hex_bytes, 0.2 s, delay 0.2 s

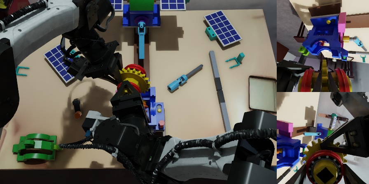R -28 613 273, -11 33 94, -22 -93 30, 61. L -54 629 317, 47 82 -33, 23 24 94, 10. Camera 856, -1 91 41, 100 1 0

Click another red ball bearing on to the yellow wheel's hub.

8008008008008008002128027FB800800800800FFF
